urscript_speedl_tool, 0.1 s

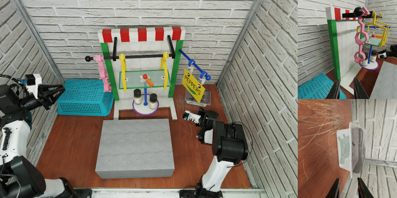R 315 821 562, 6 37 93, 12 -92 36, 28. L -375 527 475, 77 2 64, 64 0 -77, 20. Camera 903, 1 78 62, 100 -1 0

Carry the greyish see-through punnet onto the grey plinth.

speedl(in_tool([-0.002, -0.022, 0.062, 0.02, -0.05, -0.07]), a=5) # right
rq_move(177) # right
speedl(in_tool([0.000, 0.000, 0.000, 0.00, 0.00, 0.00]), a=5) # left
rq_move(198) # left
